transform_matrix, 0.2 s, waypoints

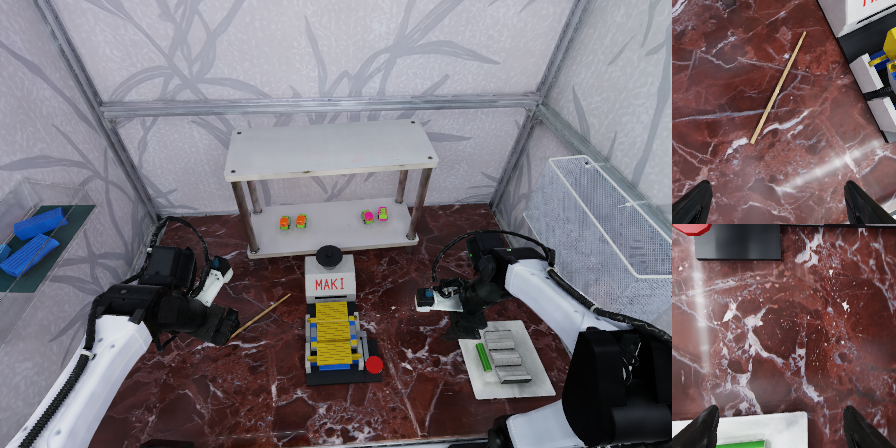R 261 -243 117, 11 35 -93, 99 -5 10, 79. L 253 248 184, 41 -19 -89, -42 -91 1, 87. Camera -116 22 828, 70 -4 -72, -6 -100 0
right matrix: 0.012 0.994 0.108 0.261 0.937 -0.049 0.347 -0.243 0.350 0.097 -0.932 0.117; gripper: 0.079
left matrix: 0.811 -0.422 0.406 0.253 -0.374 -0.907 -0.195 0.248 0.451 0.006 -0.893 0.184; gripper: 0.087

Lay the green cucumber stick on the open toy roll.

right matrix: -0.027 0.998 0.053 0.243 0.977 0.015 0.213 -0.312 0.212 0.058 -0.976 0.092; gripper: 0.082
left matrix: 0.811 -0.422 0.405 0.253 -0.374 -0.907 -0.194 0.248 0.449 0.006 -0.893 0.184; gripper: 0.088
